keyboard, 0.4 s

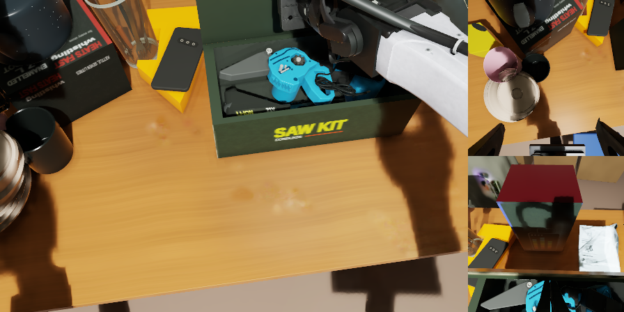R 84 460 508, -13 53 84, 99 -1 16, 0. L -335 407 284, 2 90 43, 100 -1 -3, 92. Camera 711, -3 89 45, 100 4 0

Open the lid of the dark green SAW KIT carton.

R> a3 w17
